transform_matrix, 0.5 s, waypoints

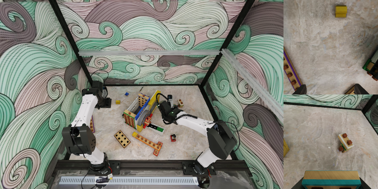R 380 -168 147, 77 -37 -52, -26 -93 28, 63. L 360 326 190, 33 0 -94, 0 -100 0, 63. Camera -116 52 876, 65 1 -76, 0 -100 -1
right matrix: 0.587 -0.258 0.767 0.380 0.078 -0.926 -0.370 -0.168 0.806 0.277 -0.523 0.147; gripper: 0.063
left matrix: 0.944 0.001 0.331 0.360 -0.001 -1.000 0.005 0.326 0.331 -0.005 -0.944 0.190; gripper: 0.063

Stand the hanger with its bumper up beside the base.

right matrix: 0.297 -0.466 0.834 0.364 -0.086 -0.883 -0.462 -0.155 0.951 0.066 -0.302 0.165; gripper: 0.022
left gripper: 0.065
